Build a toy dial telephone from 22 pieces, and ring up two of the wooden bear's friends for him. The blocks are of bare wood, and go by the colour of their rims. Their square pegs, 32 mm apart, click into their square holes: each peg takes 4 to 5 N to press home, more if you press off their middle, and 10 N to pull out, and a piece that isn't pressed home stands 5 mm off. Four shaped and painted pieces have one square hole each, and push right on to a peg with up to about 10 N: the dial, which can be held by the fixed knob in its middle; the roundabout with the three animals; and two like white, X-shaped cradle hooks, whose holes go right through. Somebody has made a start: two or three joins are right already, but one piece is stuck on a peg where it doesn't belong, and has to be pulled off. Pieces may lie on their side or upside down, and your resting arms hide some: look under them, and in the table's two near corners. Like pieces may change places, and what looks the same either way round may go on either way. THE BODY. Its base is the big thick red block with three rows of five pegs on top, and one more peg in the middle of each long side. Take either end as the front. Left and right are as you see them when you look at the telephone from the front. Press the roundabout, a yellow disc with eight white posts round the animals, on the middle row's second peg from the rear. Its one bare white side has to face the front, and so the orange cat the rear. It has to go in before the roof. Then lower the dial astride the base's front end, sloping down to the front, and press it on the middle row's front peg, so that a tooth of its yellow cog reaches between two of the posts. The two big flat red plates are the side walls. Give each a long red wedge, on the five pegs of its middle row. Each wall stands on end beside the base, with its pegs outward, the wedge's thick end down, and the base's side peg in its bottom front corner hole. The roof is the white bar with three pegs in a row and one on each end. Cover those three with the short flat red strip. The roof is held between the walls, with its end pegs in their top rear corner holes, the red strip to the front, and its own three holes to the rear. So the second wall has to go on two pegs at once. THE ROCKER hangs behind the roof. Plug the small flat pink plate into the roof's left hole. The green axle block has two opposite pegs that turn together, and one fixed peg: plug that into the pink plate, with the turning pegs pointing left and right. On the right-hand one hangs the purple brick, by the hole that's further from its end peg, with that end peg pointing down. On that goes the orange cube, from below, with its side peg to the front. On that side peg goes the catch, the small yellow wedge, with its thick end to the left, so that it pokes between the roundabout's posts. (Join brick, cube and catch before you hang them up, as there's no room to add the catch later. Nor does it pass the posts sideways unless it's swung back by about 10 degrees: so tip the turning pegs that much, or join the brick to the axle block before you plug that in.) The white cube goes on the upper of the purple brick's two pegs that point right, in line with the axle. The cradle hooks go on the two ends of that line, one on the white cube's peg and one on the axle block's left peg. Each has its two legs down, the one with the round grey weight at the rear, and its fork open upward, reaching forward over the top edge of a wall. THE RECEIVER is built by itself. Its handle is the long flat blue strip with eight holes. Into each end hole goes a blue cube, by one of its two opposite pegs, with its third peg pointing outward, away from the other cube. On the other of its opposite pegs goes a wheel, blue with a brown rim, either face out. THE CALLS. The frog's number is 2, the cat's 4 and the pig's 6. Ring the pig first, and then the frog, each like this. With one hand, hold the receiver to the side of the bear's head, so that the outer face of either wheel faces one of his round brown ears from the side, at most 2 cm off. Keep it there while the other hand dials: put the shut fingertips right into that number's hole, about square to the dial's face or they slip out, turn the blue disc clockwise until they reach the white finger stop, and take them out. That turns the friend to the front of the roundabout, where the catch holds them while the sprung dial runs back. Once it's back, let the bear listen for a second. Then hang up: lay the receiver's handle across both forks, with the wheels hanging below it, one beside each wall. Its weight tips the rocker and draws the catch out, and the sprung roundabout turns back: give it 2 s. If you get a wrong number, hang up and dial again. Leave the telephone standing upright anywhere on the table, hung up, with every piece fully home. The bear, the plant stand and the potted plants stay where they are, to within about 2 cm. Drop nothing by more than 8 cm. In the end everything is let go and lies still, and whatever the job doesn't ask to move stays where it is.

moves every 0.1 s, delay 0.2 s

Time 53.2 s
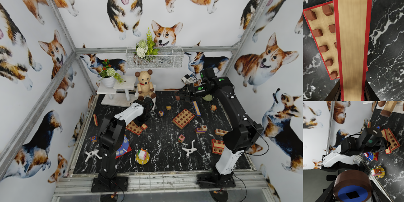C549 R537630376404528497526592530051 L483707378488598516569496572031

L475497500499486505490
L477499499499488505490
L480501497498490505490
L481503496498491505490
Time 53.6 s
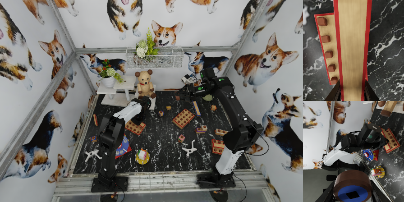C549 R537630376404528497526592530051 L478707381485598516556495582031

L483502496498493505490
L485503495498495504490
L486504495498497504490
L487506495498498504490
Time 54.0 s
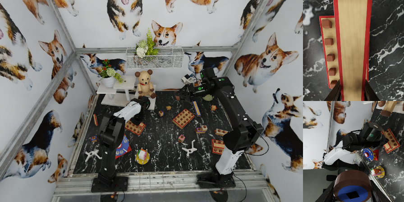C549 R537630376404528497526592530051 L476708382483598515551496586031

L486507493497498504490
L486506491497498505490
L485505491497498505490
L486503491497498505490
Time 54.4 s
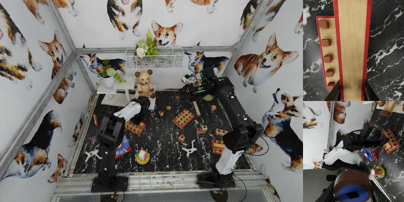C549 R537630376404528497526592530051 L476709383484597516550494586031

L486502491497498505490
L486502491496498505490
L486502491496498505490
L486502491496498505490
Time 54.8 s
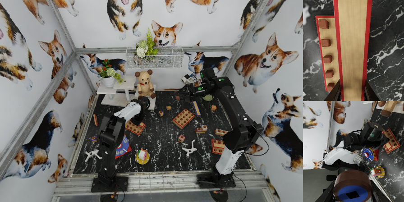C549 R537630376404528497526592530051 L476710383484597516550494586031

L486501491496498505490
L486501491497498505490
L487501491497499504490
L489501492497499504490
L489500492497499503490
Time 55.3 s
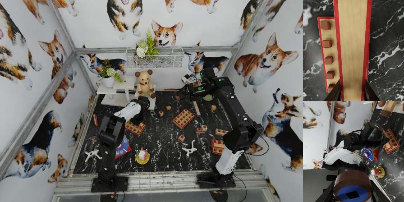C549 R537630376404528497526592530051 L475710382483597516550495587031

L490500493497499503490
L490500493497499503490
L490500492497499503490
L490500493497499503490
L490500493497499503490
L490500492497499503490
L490500492497499503490
L491500492497499503490
L491500492497499503490
L490500492497499503490
L491500492497499503490
L491500492497499503490
L491504492497499503490
L491513492497498503490
L492517492497498503490
L492515493497498503490
L493509494497499502490
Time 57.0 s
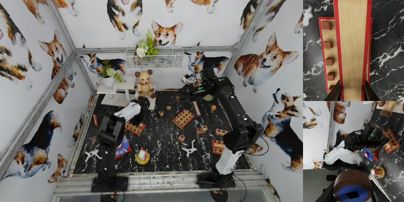C549 R537630376404528497526592530051 L474711382482597515549496587031

L493503495
L493501495
L493501494
L492501494498499502490
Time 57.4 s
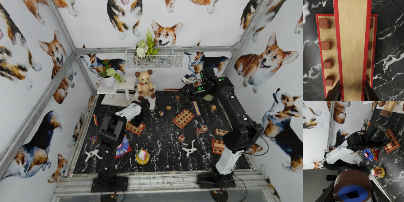C549 R537630376404528497526592530051 L474714382482597514549497587031

L492501494498499502490
L492501494498499502490
L492501493498499502490
L492501493498499502490
L493500494498499502490
L494498496
L494498496
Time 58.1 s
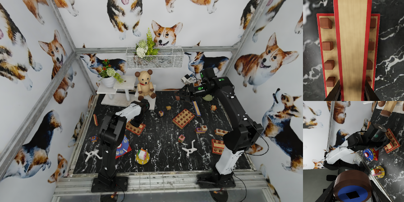C549 R537630376404528497526592530051 L474715381481597513548497587031

L494498496
L494498496
L494498496
L495498496
L495498496
L495498496
L494498496
L494498496
L495498496
L495498496
L495498496
L495498496
L495498496
L495498497
L497498497
L498498498
L499498498
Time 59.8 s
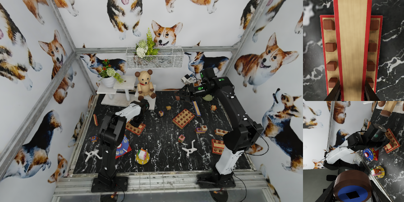C549 R537630376404528497526592530051 L473715381480597512548499588031

L499498499
hold
L500498499
hold
L500498499
L500498499
L500498499
L500498499
L500498500
L500497500
L500497501
L500497501
L500497501
L500497501
L501497501
L501497501
L501498501
L501497501
L501497501
L500498501
L501497501
L501497501
L501497501
L501497501
L501498501
L501497501
L501497501
L501498501
L501498501
L501498501
L501498501
L501498501
L501498501
L501498501
hold
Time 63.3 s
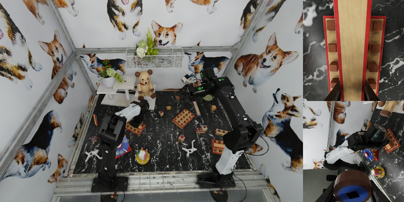C549 R537630376404528497526592530051 L472715380479597511548500588031

hold
hold
hold
L501500502
hold
hold
hold
L501500501
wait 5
L501500502
L501500502
L501500502
hold
L501500501
hold
hold
hold
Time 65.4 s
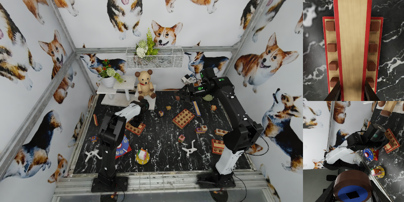C549 R537630376404528497526592530051 L472714380480597512548499588031

hold
L500504499499501501490
L499507499498500501490
L498510498497500501490
L499510498497500501490
L499510498497501501490
L499510498
L499511498
L499513498
L499513498
L499513498
L499512498
L499512497
L499510497
L499510497
L499510497
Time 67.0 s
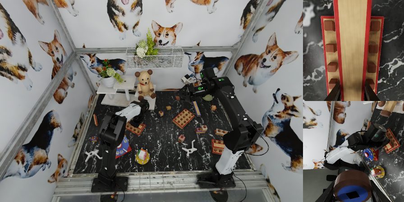C549 R537630376404528497526592530051 L473715381480597512548499588031

L499510497
L499510497
L499510497
L499510497
L499509493497500500490
L498509489496500500490
L498509487495500500490
L497510486494500501490
L497510484493500501490
L496510483493500501490
L495510482492500501490
L495511481492500501490
L495511480491500501490
L495511479491500501490
L496512482492500501490
L498512485493500500490
L499511488495500500490
L500511492497500499490
L500508494498500499490
L499505496499500500490
L499505495
L499505495
L499505495
L499506495
L499505495
L499505495
L499505495
L499505495
L498507491497500500490
L498509488495500500490
L498510486494500501490
L497510484493500501490
L497510483492500501490
L495511481491500502490
L495511480490500502490
L494511478490500502490
L494511477489500502490
L494511476489500502490
L496512480491500501490
L497512484492500501490
L499511489494500500490
L500510494497500499490
L500507496
L500505497499500500490
L501505497
L501505497
L500505497
L499505497
L499505497
L499505496
L500505496
L500505496
L499497498
L499488499500500500490
L500484500
L501480501
L501480502
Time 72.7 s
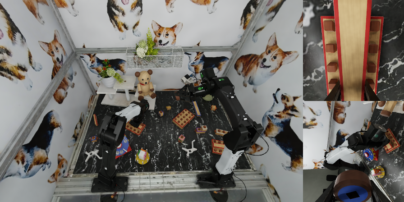C549 R537630376404528497526592530051 L473715381480597512548499588031

L502482503
L501488501
L501492500
L501495500
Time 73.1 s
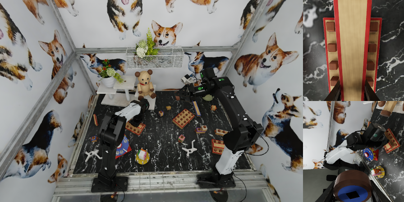C549 R537630376404528497526592530051 L472713380479597511548500588031

L501498500
hold
L500497500
L500495500
L500494500
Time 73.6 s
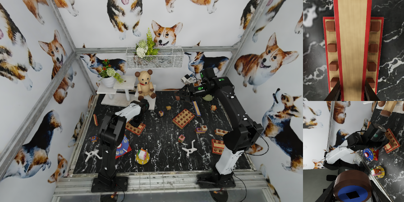C549 R537630376404528497526592530051 L472714380479597511548500588031

L500494500
L501493500
L501493500
L501493500
L500494500
L500493500
L500494500
L500494500
L500494500
L500494500
L501494500
L500494500
L500494500
L500494500
L500494500
L500494500
L500494500
L500494500
L500495500
L500496500
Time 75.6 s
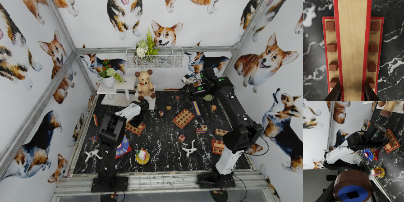C549 R537630376404528497526592530051 L472714380480597512548499588031

hold
hold
hold
hold
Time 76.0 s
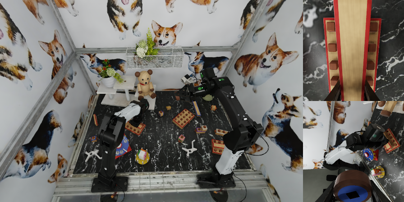C549 R537630376404528497526592530051 L472713380480597513548498588031

L500501500
L500504499
L500505498499500501490
L500504499
L500503500
L500503500
L500503500
L500503500
L500503500
L500503500
L500503500
L500503500
L500503500
L500503500
L500503500
L500503500
L500503500
L500503500
L500503500
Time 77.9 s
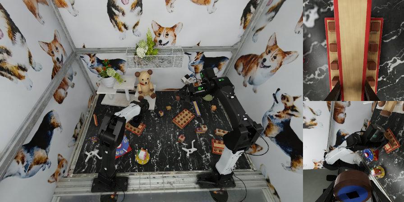C549 R537630376404528497526592530051 L472713380479597512548499588031

L500502500
hold
hold
hold
L501500501
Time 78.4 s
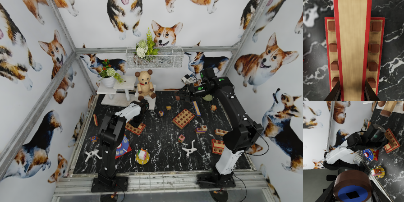C549 R537630376404528497526592530051 L472714380479597512548500588031

L501500502
L501500502
L501499502
L501498502
L501498502
L501498502
L501498502
L501498502
L501498502
L501498501
L501498502
L501498502
L501498502
L501498502
L501498502
L501498502
L501498501
hold
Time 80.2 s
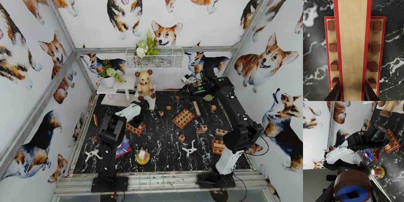C549 R537630376404528497526592530051 L472715380479597511548500588031

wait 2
L500502499
L499505499499500500490
L499508498498500501490
L499508498
L499507498
L499507498
L499508498
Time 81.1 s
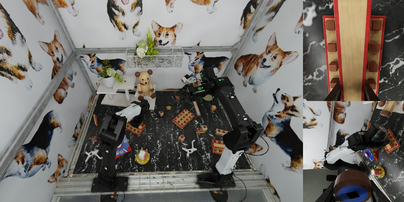C549 R537630376404528497526592530051 L472715380479597511548500588031

L499508498
L499508498
L499508498
L499508498
L499508498
L499508498
L499508497
L499508497
L500507499499500499490
L502507501501500498490
L503506502
L503506504502501498490
L503505505503501498490
L504505507503501498490
L503505506503500498490
L503504506503500498490
L503504506503500498490
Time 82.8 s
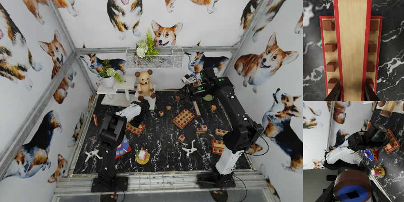C549 R537630376404528497526592530051 L473715381479597513548499588031

L503504507503500498490
L502506502501500498490
L501509497499500499490
L500510493497500499490
L499511490495500499490
L499508492497500500490
L498505494
L498505494
L499505494
L499505495
L499505495
L499505495
L499505495
L499505495
L499505495
L499505495
L499505495
L497507491496500500490
L496509486495500501490
L495509484494500501490
L493509482492500502490
L492510480491500502490
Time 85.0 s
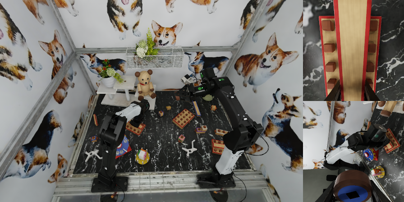C549 R537630376404528497526592530051 L473715381480597513548498588031

L492510478490500503490
L491510477490500503490
L491511475489500503490
L490511474488499504490
L490511474488500504490
L492511478490500503490
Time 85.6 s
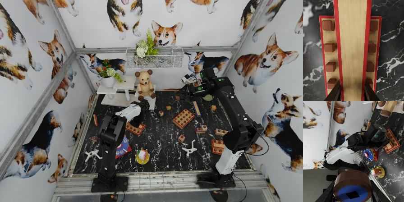C549 R537630376404528497526592530051 L473715381480597514548498588031

L495512482491500501490
L497511486493500501490
L499510491495501500490
L499507493496501500490
L499505495498501500490
L499505495
L499505494
L498505494
L498505494
L498505493
L498505493497501500490
L498505493497501500490
L498505493497501500490
L498497496498500500490
L499488498499500500490
L500484500
L500480501500500500490
L501480502
L501481503
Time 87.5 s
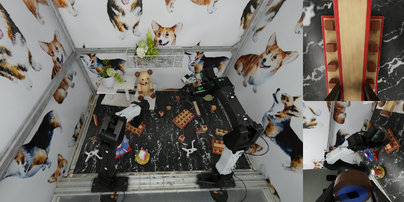C549 R537630376404528497526592530051 L473715380479597512548499588031

L500486502
L500490501
L500492501502501499490
L500495500
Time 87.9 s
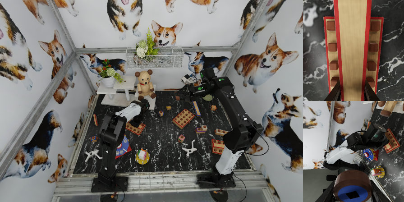C549 R537630376404528497526592530051 L473714380479597512548500588031

L500495500501501500490
L500493501
L501491502
L501491502
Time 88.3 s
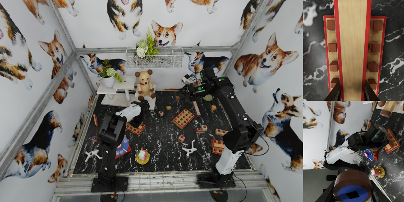C549 R537630376404528497526592530051 L472715380479597511548500588031

L501491502
L501491502
L501491502
L501491502
L501492502
L501492502
L500492502
L500493502
L500493502
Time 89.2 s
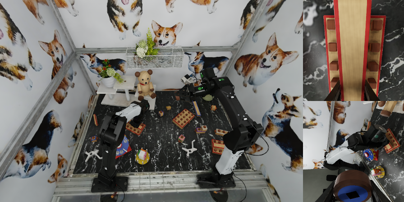C549 R537630376404528497526592530051 L473715380479597511548500588031

L500493502
L500493502
L500493502
L500493502
L500493502
L500493502
L500493502
L500494502
L500495502
L500498501
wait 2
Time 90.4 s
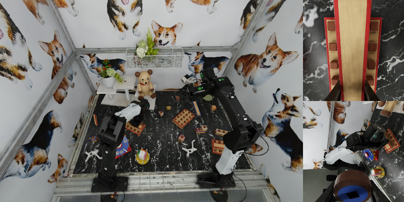C549 R537630376404528497526592530051 L473713380479597512548499588031

hold
L500502500
L500504500
L501505500
L501505500
L500505500
L500505500
L501505500
L500505500
L500505500
L500505500
L500505500
L500505500
L500505500
L500505499
L500505498
L499505497
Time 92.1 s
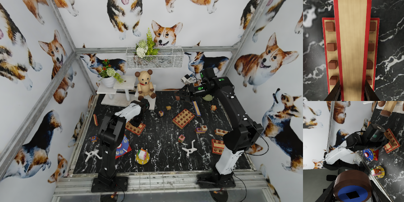C549 R537630376404528497526592530051 L473713381479597514548498588031

L499505497
L499505497
L499504498
L499504498
L499504498
L499504498
L499504498
L499504498
L499504498
L499504498
L500503498
L500503499
L500502499
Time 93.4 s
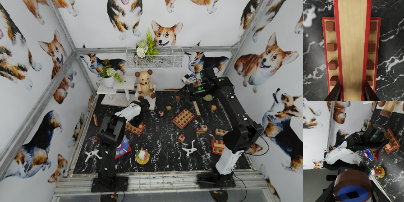C549 R537630376404528497526592530051 L473713381479597513548498588031

L500502499
L500505499
L499508498498500501490
L499511497497500501490
L499511498497500501490
L499511498497500501490
L499509498497500501490
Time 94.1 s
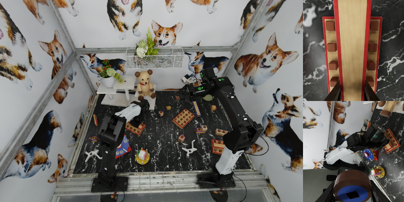C549 R537630376404528497526592530051 L473714380479597513548499588031

L500509498
L500512498
L500512498
L500511498
L499511498
L499511498
L499511498
L500511498
L499511498
L499511498
L499511498
L499511498
L499511498
L499511498
L499511498
L499511498
L498510494497500501490
L497509491496500500490
L496509490495500501490
L495510488495499501490
L495510488494500501490
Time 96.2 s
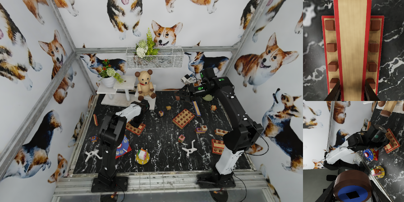C549 R537630376404528497526592530051 L473715380479597512548499588031

L494510486494499502490
L494510485493500502490
L494510484493500502490
L493510484492499503490
L493511483492499503490
L495511485493500502490
L497512488494500501490
L499511491495500500490
L501511494496500499490
L501508496498500499490
L501505498499500499490
L500505498
L500506497
L500506497
L500506497
L500506497
L500506497
L500505497
L500506497
L498507494496500500490
L497509490495500501490
L496509489494500501490
L495510487494500502490
L493510486493499502490
L493510484492499503490
L492510483492499503490
L492510481491499503490
L491511481491499504490
L491511480490499504490
L494511483492500503490
L496512486493500501490
L499511491495500500490
L502511495497500499490
L502508497
L501505499499500499490
L500505499
L501505499
L500505498
L500505498
L501505497
L501505497
L501505497
L500505498
L500497499
L500489500500500500490
L501484500
L501480501
L500480502
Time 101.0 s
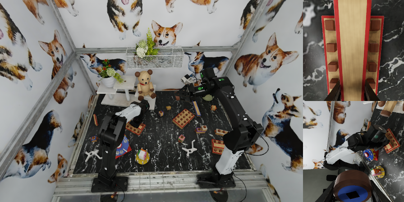C549 R537630376404528497526592530051 L473715380479597513548499588031

L501481503
L501487503
L501491503
L501494503
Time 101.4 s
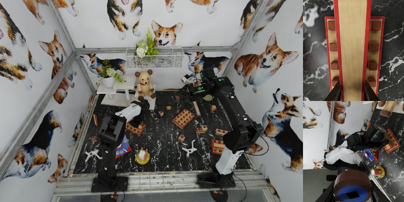C549 R537630376404528497526592530051 L472714380478597512548500588031

L501497503
L501497502
L501495502
L501494502
L501493502
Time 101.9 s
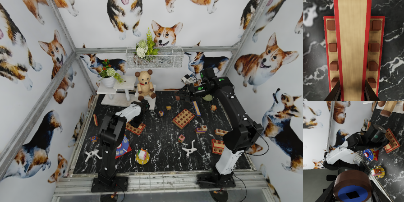C549 R537630376404528497526592530051 L472715380479597512548500588031

L501493502
L500493502
L500493502
L500493502
L501493502
L501493502
L501493502
L501494502
L501494502
L501494502
L501494502
L501494502
L501494502
L501494502
L501494502
L501494501
L501495501
L500496500
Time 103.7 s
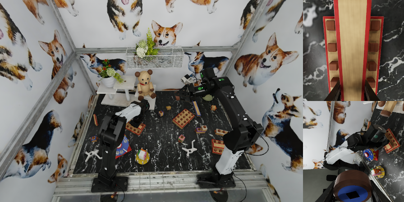C549 R537630376404528497526592530051 L473714380479597512548499588031

L500496500
L500496501
L500496501
L501496501
L500498500
L500500500
L499501500
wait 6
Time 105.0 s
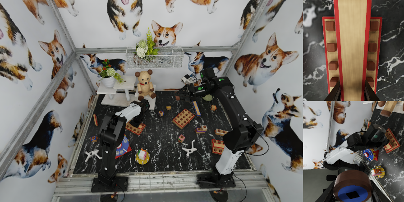C549 R537630376404528497526592530051 L473714380479597513548499587031

hold
hold
hold
hold
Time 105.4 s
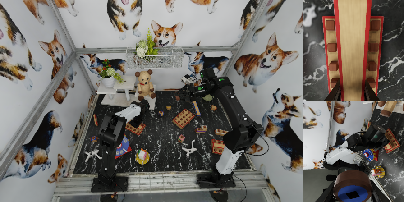C549 R537630376404528497526592530051 L473715380479597513549499587031

hold
L500503499499500500490
L500506498498500501490
L499508498497500501490
L499508498497500501490
L499508498
L499510498
L499512498
L499512498
L499511497497500501490
L499511498
L499511498497499501490
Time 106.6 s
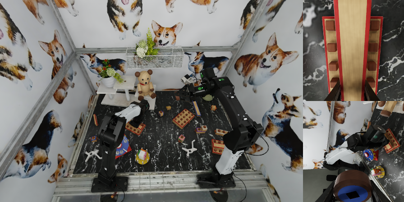C549 R537630376404528497526592530051 L473714380479597513549498587031

L500510498
L500510498
L499510498
L500510498
L499510498
L499510498
L499510498
L499510498
L500510498
L500510498
L500508498
L500508498
L501507500499500500490
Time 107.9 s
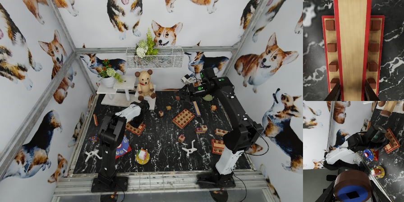C549 R537630376404528497526592530051 L473715380479597513549499587031

L502506501500499499490
L503506503501499498490
L503506504
L503505505502500498490
L503505506
L503504507503499498490
L504504508503499498490
L504504508503499498490
L504504508503499498490
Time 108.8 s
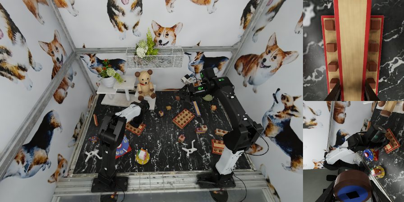C549 R537630376404528497526592530051 L473715380479597513549498587031

L502506503501500499490
L502509498498500499490
L500510495497499499490
L499510491495499500490
L499508493497499500490
L499505497
L499505497
L499505496
L499505496
L499505496
L499505496
L499505496
L499505497
L499505497
L499505497
L499505497
L499505497
L500505497
L498507493496499501490
L496509489495499501490
L495509487494499502490
L494509485493499502490
L492510483492499503490
L492510482491499503490
L491510481491499504490
L490510479490499504490
L490510479490499504490
L490510480490499504490
L493511483491499503490
